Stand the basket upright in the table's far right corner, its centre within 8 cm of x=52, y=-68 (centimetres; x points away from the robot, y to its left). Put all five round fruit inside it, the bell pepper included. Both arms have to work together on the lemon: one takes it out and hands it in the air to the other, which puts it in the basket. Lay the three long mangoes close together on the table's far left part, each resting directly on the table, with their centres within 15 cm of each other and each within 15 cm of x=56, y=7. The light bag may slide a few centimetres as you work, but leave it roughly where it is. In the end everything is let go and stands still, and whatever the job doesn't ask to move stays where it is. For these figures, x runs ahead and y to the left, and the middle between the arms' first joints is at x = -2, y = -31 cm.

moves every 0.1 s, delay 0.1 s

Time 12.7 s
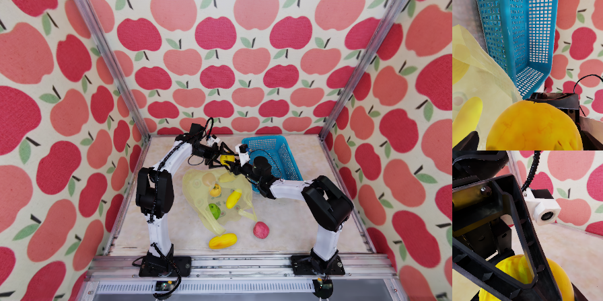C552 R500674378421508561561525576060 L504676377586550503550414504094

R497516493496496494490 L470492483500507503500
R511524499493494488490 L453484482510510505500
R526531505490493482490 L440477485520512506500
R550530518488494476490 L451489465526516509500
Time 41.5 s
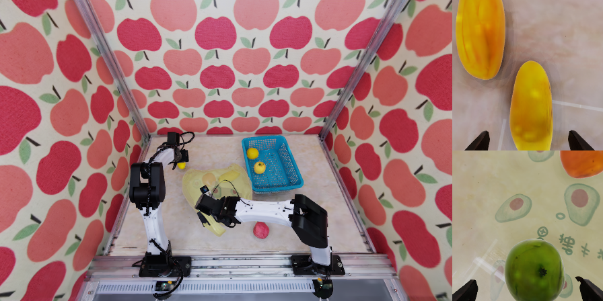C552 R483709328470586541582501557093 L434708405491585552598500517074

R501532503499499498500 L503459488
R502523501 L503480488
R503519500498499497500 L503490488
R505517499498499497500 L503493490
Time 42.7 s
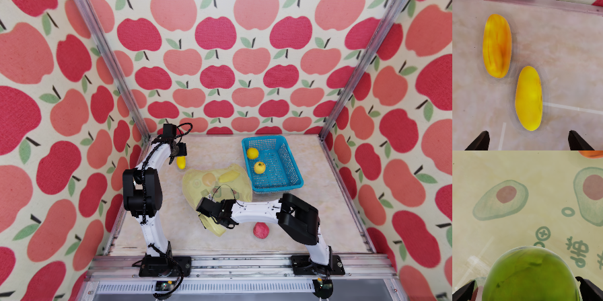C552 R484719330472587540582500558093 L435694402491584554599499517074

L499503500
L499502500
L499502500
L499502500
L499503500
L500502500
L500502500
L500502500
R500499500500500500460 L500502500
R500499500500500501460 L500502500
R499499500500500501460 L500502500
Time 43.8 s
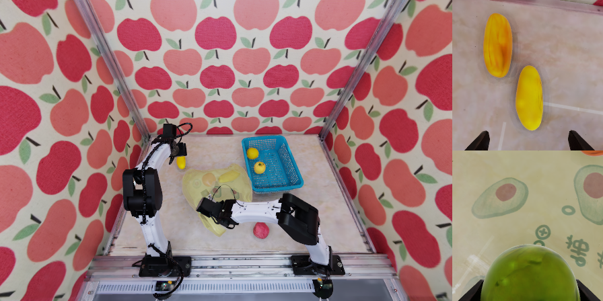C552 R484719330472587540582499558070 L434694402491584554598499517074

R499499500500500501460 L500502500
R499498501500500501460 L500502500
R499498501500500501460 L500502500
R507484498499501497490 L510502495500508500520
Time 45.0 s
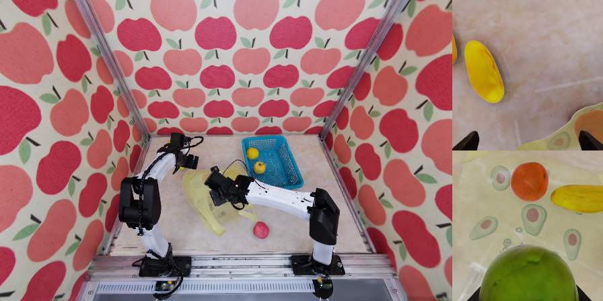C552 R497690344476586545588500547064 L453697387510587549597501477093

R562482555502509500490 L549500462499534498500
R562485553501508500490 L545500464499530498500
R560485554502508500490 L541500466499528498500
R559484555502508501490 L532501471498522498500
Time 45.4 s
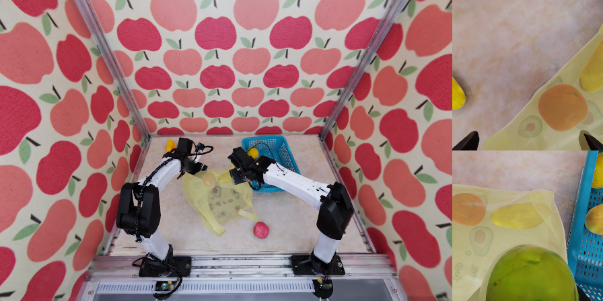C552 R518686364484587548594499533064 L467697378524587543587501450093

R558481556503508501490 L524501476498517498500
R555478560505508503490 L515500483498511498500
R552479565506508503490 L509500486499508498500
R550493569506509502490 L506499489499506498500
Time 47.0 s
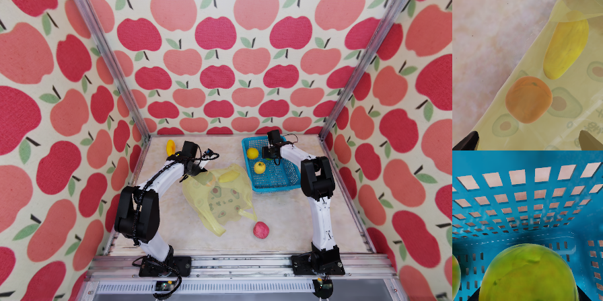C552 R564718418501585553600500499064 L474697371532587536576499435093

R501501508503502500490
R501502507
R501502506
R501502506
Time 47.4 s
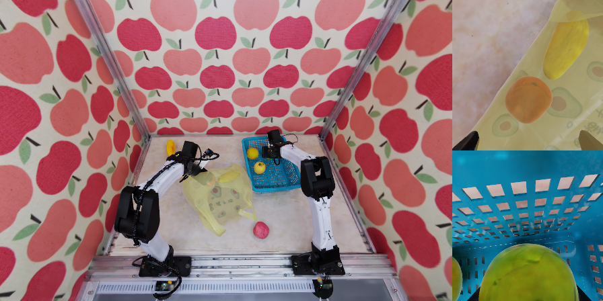C552 R564718419501584555600500499064 L474697371532587536576499435093

R501501505
R502499504
R501497504
R501497503
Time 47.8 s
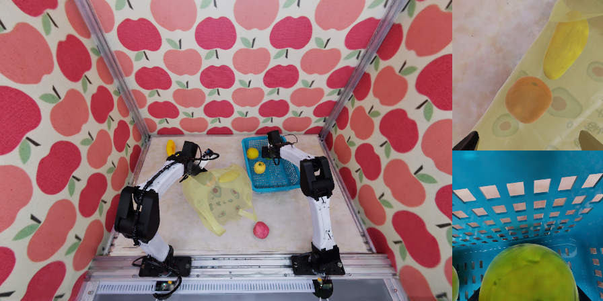C552 R564719420501583555600500498064 L474697371532587536576499435093

R500498502
hold
hold
hold
R500499500500500500525
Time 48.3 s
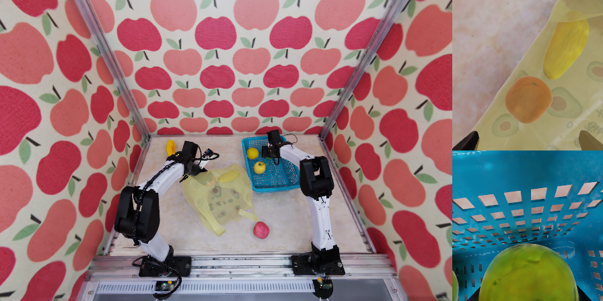C552 R564719421502583556600500497064 L474697371532587536576499435093

R500499499500500500525
R500499499500500500522
hold
hold
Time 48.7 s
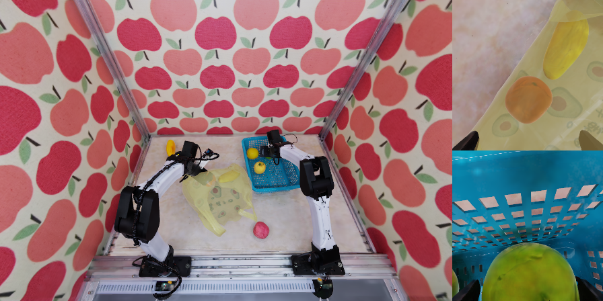C552 R564719421502583556600500497088 L474697371532587536576499435093

hold
R501492492497500500500 L503508508503499499500
R502485484495500499500 L507516516506499498500
R501465479496500499500 L510533516504499499500
R500444478 L510550512
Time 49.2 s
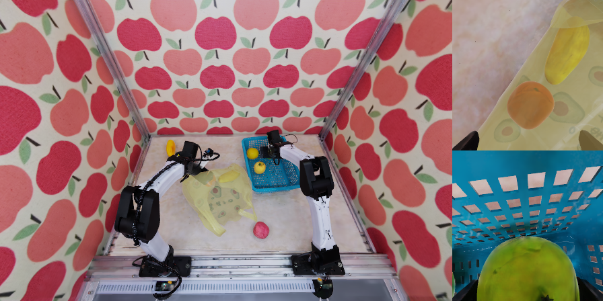C552 R565720419503585553600499497088 L475698373533586540576501435094

R498426482503500501500 L508554508498499500500
R497419486505500502500 L506548506
R496433490505499501500 L504534507500499500500
R495450490503499501500 L503526505
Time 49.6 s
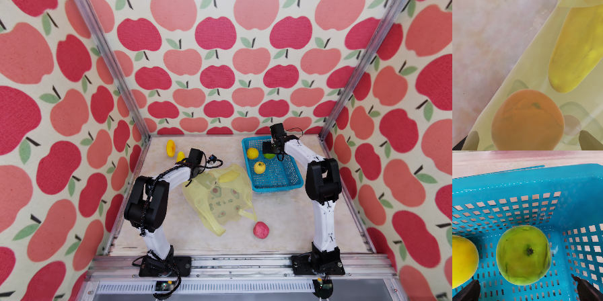C552 R565702415503584554600500496088 L478713374533587537576499435094

R496473489 L502517503
R496485490 L500513501
R496487492 L499510500
R495485494 L499510499
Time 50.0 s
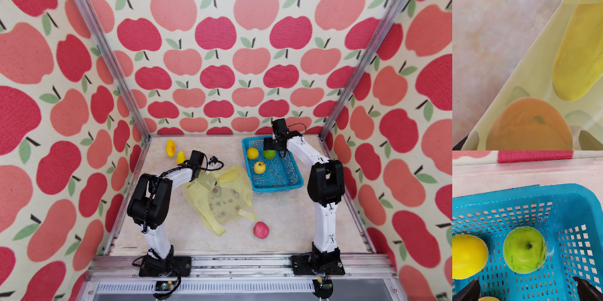C552 R565696414503584555600500496088 L479716375533586538576500435094

R495484495 L499511498
R495484496 L499511498
R496484497 L498510497
R497486499 L499507498
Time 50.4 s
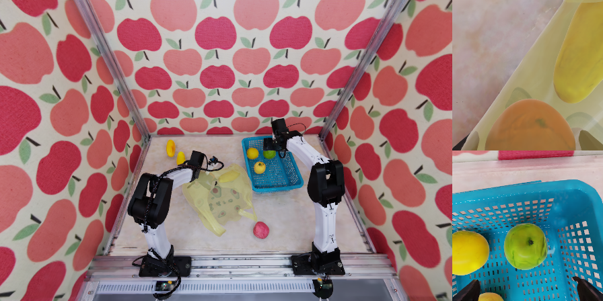C552 R565695413502584554600500496088 L479717375533587538576500435094

R499492500 L499502499
hold
R500503500
R500503500
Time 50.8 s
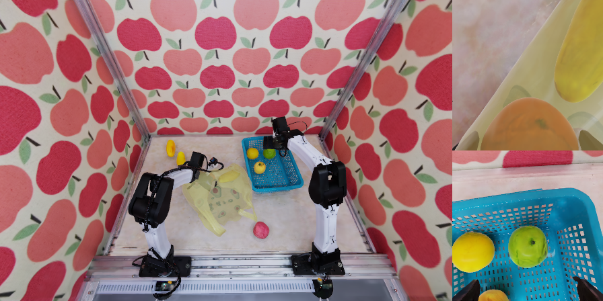C552 R564692413502583556600500497088 L478718375532587538576500435094

R500503500
R500503500
R500503500
R500503500
R500503500
R500503500
R500503500
R500503500 L500500500499500500460
R500503500 L500500500499500500460
R500503500 L500500500499500500460
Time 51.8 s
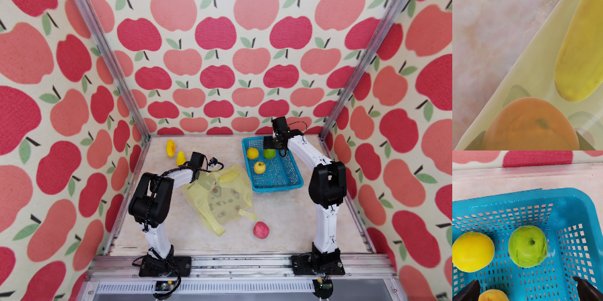C552 R564692413502583556600500497088 L478719375532587538576500435071

R500503500 L501500500499500500460
R500503500 L501500500499500500460
R500503500 L501499500499500500460
R497501486500500500505 L499502495497500501490
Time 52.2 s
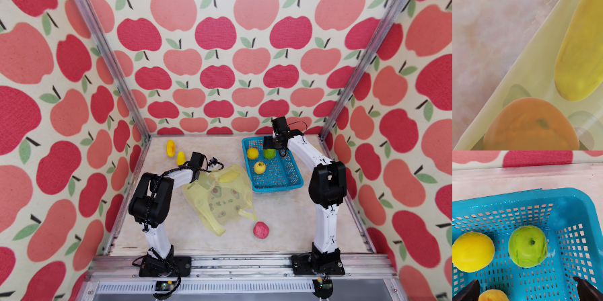C552 R564692413502583556600500497088 L478719375532587537576499435066

R494499473501500500505 L497504491494500501490
R489496447500499500500 L498489490494500501490
R485484433502498501500 L499473490494500501490
R484477426503498501500 L512448496499502499490
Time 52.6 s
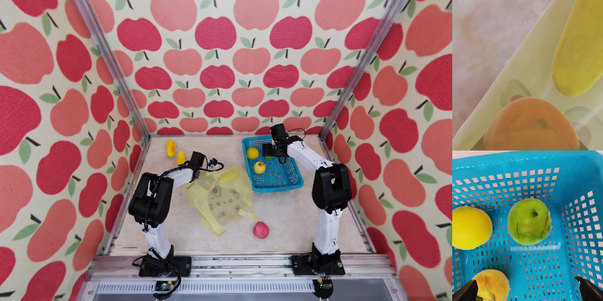C552 R562697401502586551600499498092 L478718373531589533576497435066

R485478426503499501500 L523426504504503496490
R487486425501500500500 L546419508509506494490
R490494423499501499500 L563426506509507493490
R492498420498501498500 L574448498505508494490
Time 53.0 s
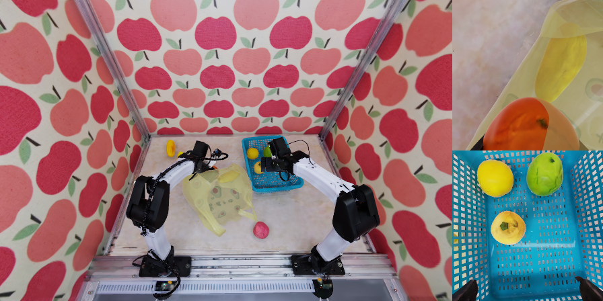C552 R556690375498585553600501503092 L487700376535587535574498432066

R495499418497502498500 L576465495503508496490
R496499418497503497500 L576479498501507497490
R498499419496504497500 L574487499500506498490
R499500420496505497500 L576487502502506497490
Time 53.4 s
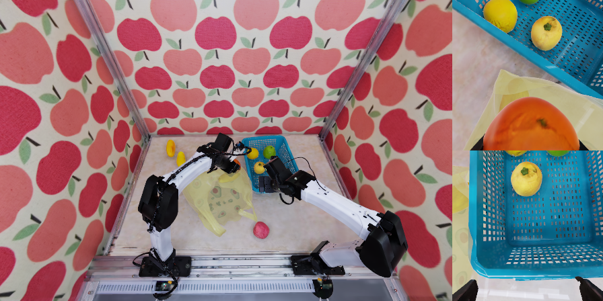C552 R550687349494585552600502508092 L513688375544583534564497423066

R501502421497506497500 L578482504504507496490
R496504422498505498500 L582488508506507494490
R491506425499503499500 L584496511507508493490
R489517435499500498500 L578516513507508493490
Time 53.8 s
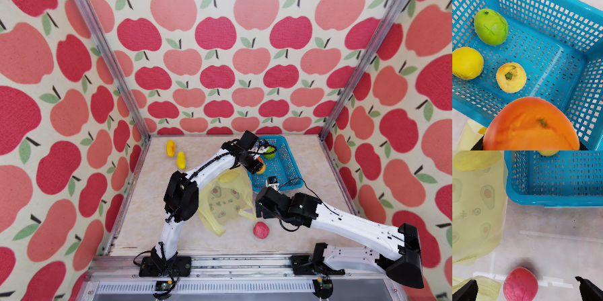C552 R542685322488586550599505514092 L541685376551580532556497417066

R490528444499497497500 L572532514507508493490
R505536471500501493500 L555549515505506495490
R514538493501504491500 L544556517505505495490
R515526506503506493500 L533550516505504495490
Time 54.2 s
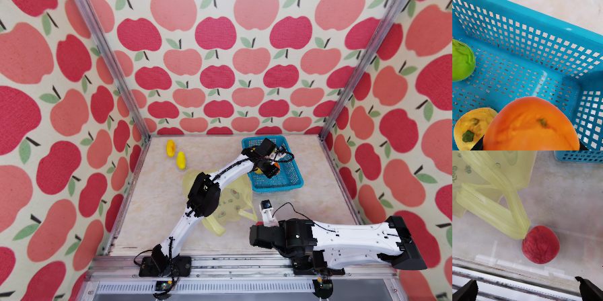C552 R538693303485588546597505522092 L561701379555578529549497413066

R511513508503505496500 L529540515505503495490
R507504507503503497500 L526522513506503494490
R507503507503502496500 L525509511507503493490
R509504506503502495500 L519499507506503494490
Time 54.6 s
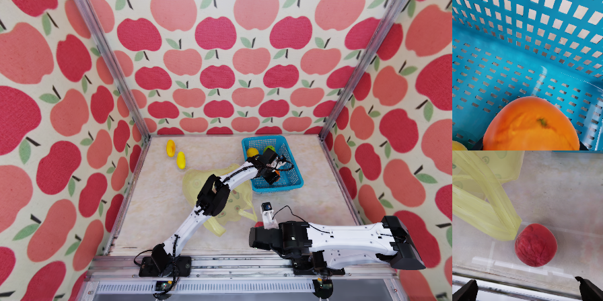C552 R539697303487588546598504519092 L566718382554579528549497413066

R509504506503502495500 L514501504504502496490
R509504505502502495500 L511500502503502497490
R507503503502501496500 L509500501503502497490
R505502501 L508499501503502497490
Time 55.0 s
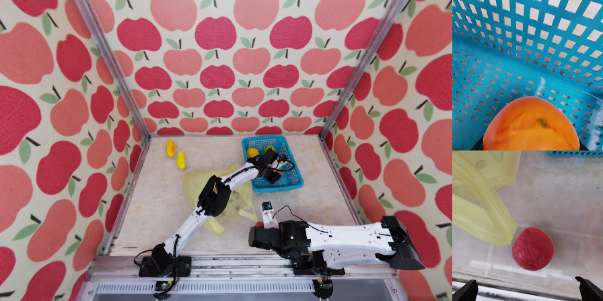C552 R539697305490587548598502517092 L568718383556577529548498413066

R503501500 L508500501503502498490
R502501499 L507501500502502498490
L505501499
L503500499
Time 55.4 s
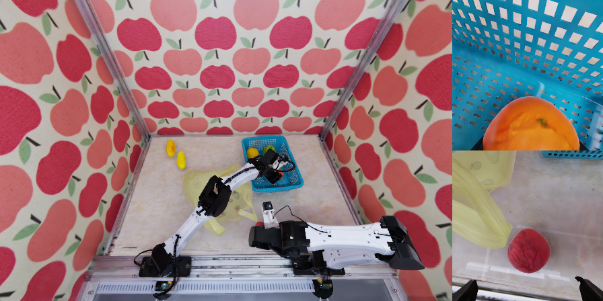C552 R541698305491587549599500517092 L570718384558576530548499412066

hold
hold
hold
hold
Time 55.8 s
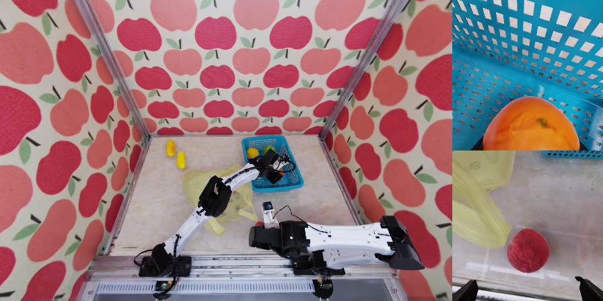C552 R541698305492587549599500517092 L570718384559575531547499412066

L499501500500500500523
L499501500500500500523
L499501500500500500520
hold
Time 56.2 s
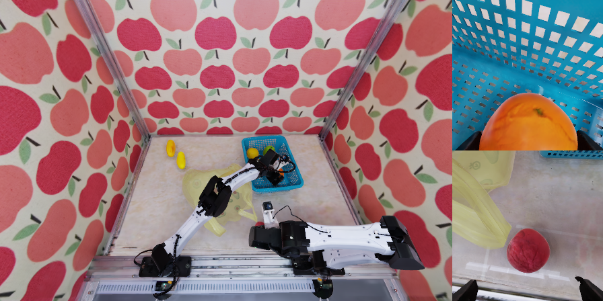C552 R541698305492587549599500517092 L570718383559575530547499412087

hold
L499498501
R492510504500499504500 L494489497499500501500
R484519508501498507500 L489481494498500502500
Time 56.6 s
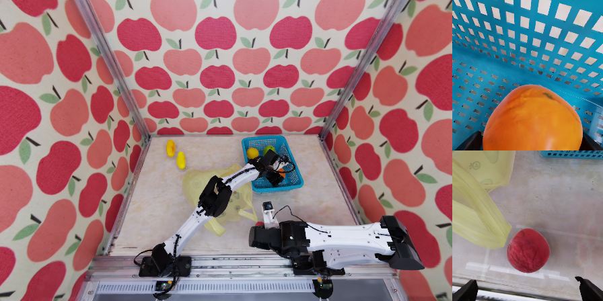C552 R541698305492587549599500517092 L570719383559575530546499411088

R486533512500498505500 L484461491
R487540515500498504500 L480437490
R490538513500498503500 L482413493503500497500
R491534510499498503500 L485402496505500495500
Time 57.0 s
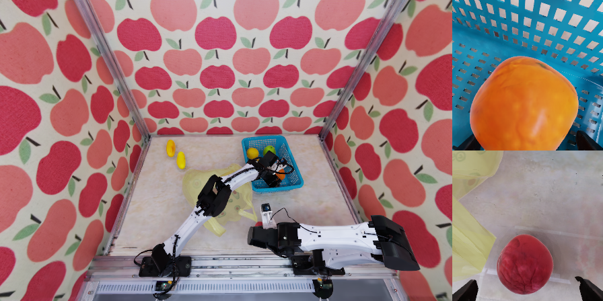C552 R542710308494587550599498515092 L566718379555580526546497411088

R490524507499498504500 L487417498505500495500
R491518505499498503500 L486439499503499497500
R491510503499497503500 L488461501
R491504501498497503500 L491471501
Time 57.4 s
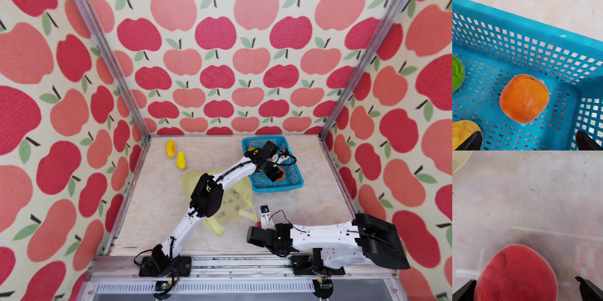C552 R542718311495586550599497515092 L564700378558577528545499411088

R493501501498498503500 L493471502
R494501500498498502500 L495469503502499497500
R495501499498498502500 L495469503502499497500
R495501498498498502500 L496468503503499497500
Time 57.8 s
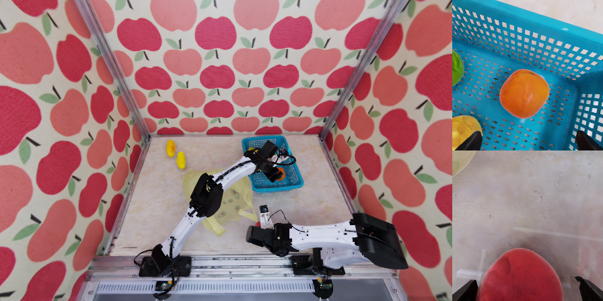C552 R541719311494586550599498515092 L563700377557578527546498411088

R496501498 L497469504503499496500
R498501499 L498474503503499496500
L500484502502500498500
L500497501
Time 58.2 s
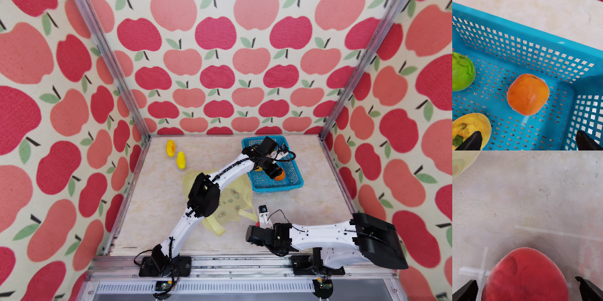C552 R540719311492587549599500517092 L562692378559575530546499411088

L501507500
L500513499
L500513499
L500512499
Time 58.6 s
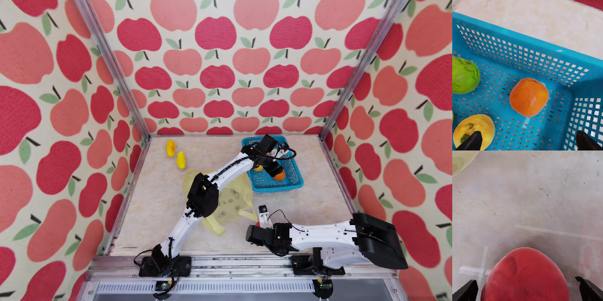C552 R540719311492587549599500517092 L562689379560574531546500411088

L501511500
L501511500
L500511500
L500510500
L501507500
L501505500
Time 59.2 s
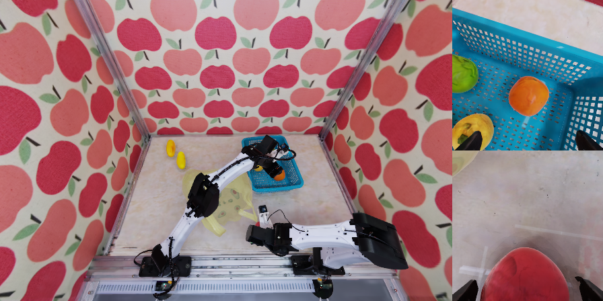C552 R540719311492587549599500517092 L562691379559575530546499411088

L501503500
hold
L500497500
L500497500
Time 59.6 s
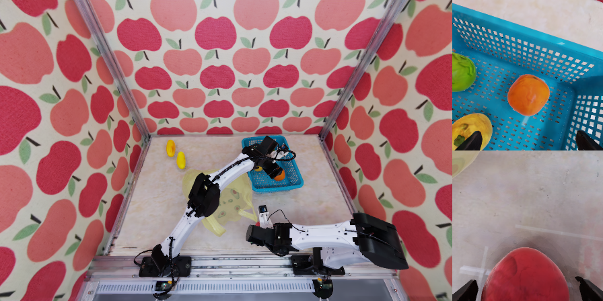C552 R540719311492587549599500517092 L562693379558576529546499411088

L500497500
L500497500
L500497500
L500497500
L500497500
L500498500
R500500500500500500460 L500498500
R500500500500500500460 L500497500
R500500500500500500460 L500498500
R500500500500500500460 L500497500
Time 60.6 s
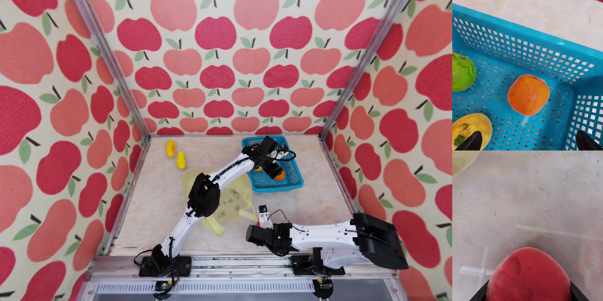C552 R540719311492587549599500517061 L562693379558576529546499411088

R500500500500500500460 L500498500
R500500500500500500460 L500498500
R509486495497498494490 L494487500501502499493
R517472491495495489490 L488477499502504499493
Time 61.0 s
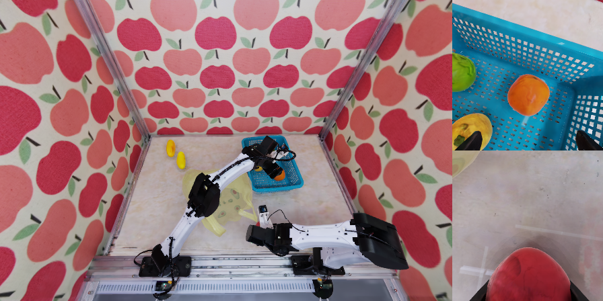C552 R540719311492587549599500517061 L562693378558576529546499411087

R511447503492496492490 L462476498501504501495
R503430516490497497490 L437476497500504503500
R506430537489500499490 L420480498499504504500
R513440547487500498490 L419481501501504502500
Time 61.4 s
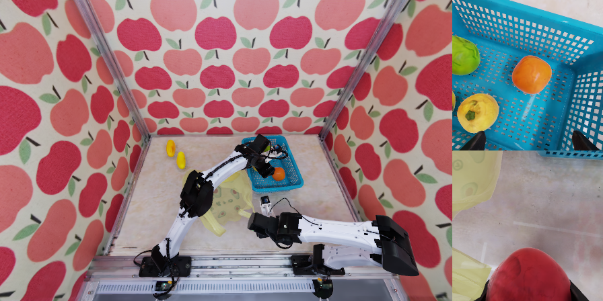C552 R541702316493589545599499516061 L550691377556579525543498410081

R520456556486500496490 L423489499501505502500
R518466560485499496490 L426498495500506503500
R512476569487499499490 L429501498501506503500
R508481577490499502490 L429503501502505502500
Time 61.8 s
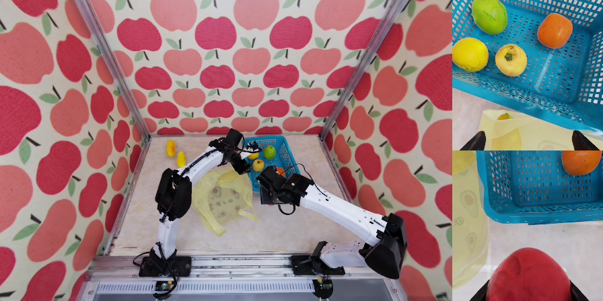C552 R548685338499593537600500504061 L523688378554581525543499410081

R505503579492501504490 L438514502501503502500
R504523577493501504490 L447525502499502502500
R501551557492501503490 L473531498498503502500
R497567542493500503490 L493531494497504501500
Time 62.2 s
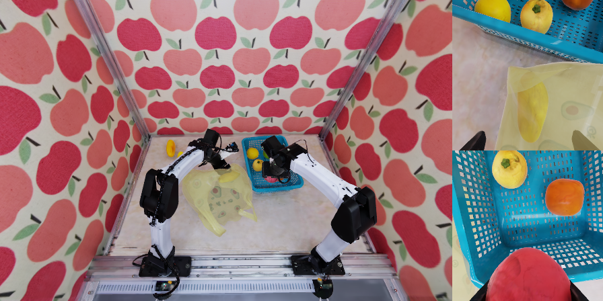C552 R553687364502596529600500496061 L501694381550583525544500410081

R494566523495499503490 L505521493498504500500
R493563512497498503490 L507515494498503500500
R494549506498498503490 L505513494497502500500
R494538505499498503490 L503513494496502500500
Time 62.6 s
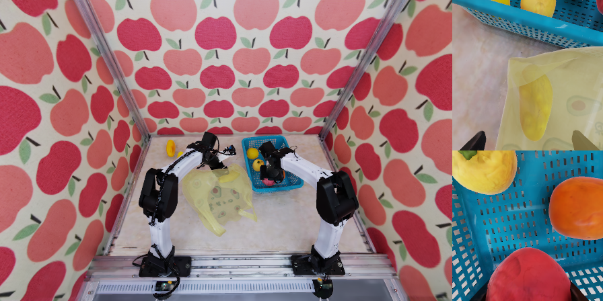C552 R555708369504598520600497495061 L500697381551583525543501410081

R494522506500498503490 L502513493496501500500
R495512506500499503490 L502514493496501500500
R495507505500499503490 L502513494496501501500
R496506503 L502509496497501501500
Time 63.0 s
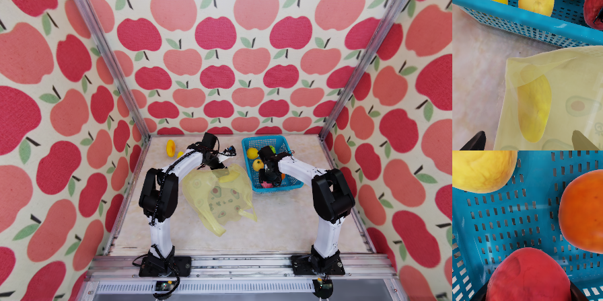C552 R554714369503598521600498495061 L500698380551583524542500409081

R497507502 L501505497
R497507501
R498507500
R498505500
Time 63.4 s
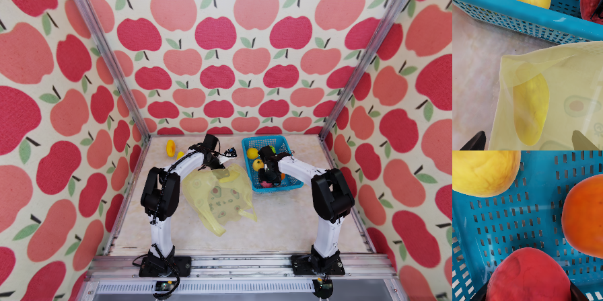C552 R553715370501598521600499495061 L501700379551583522541499409081

R499502500
hold
hold
hold
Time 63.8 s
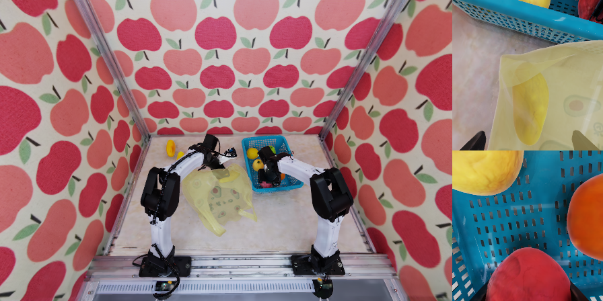C552 R553716370500598520600500496061 L500700379551583522541499409081

hold
hold
hold
R500500500500500500523
R500500500500500500523 L500498501
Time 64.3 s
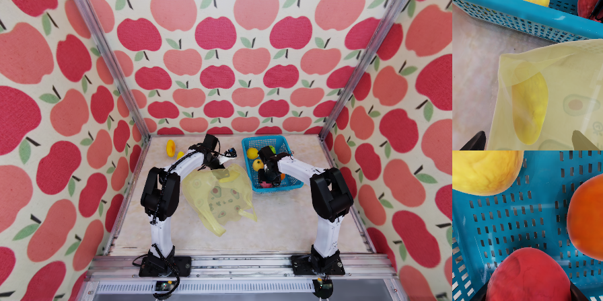C552 R553716370500598520600500496062 L500701379551584521541498409081

R500500500500500500520 L500498501
hold
hold
L500498501
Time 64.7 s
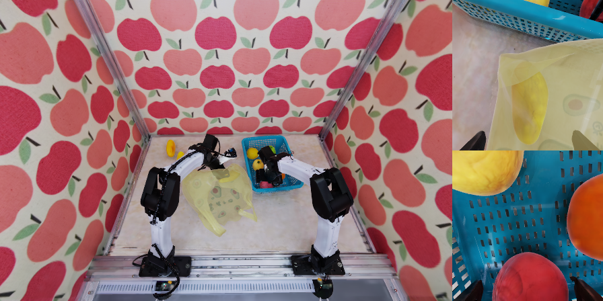C552 R553716370500598520600500496083 L500701379551584521541498409081

R503490492497500498500 L505507506502499499500
R506480485494500497500 L511515512505498498500
R505460485495500497500 L515532512504498498500
R502441489 L516548509501498499500
R499430495502500501500 L513554507498497501500
